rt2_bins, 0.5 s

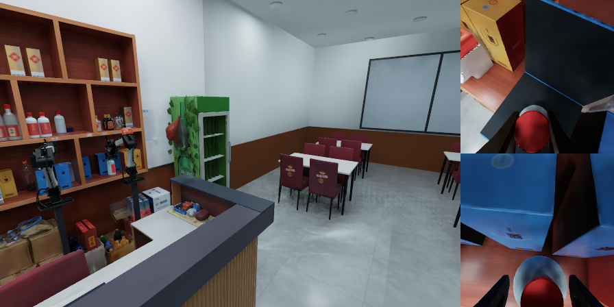R 402 -274 186, 71 6 -70, 9 -100 0, 63. L 336 303 259, 72 37 -58, 51 -86 7, 31. Camera -2008 660 786, 61 -76 -24, -78 -62 0

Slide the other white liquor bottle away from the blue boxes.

0 128 128 128 128 128 128 88 142 130 108 129 144 117 255
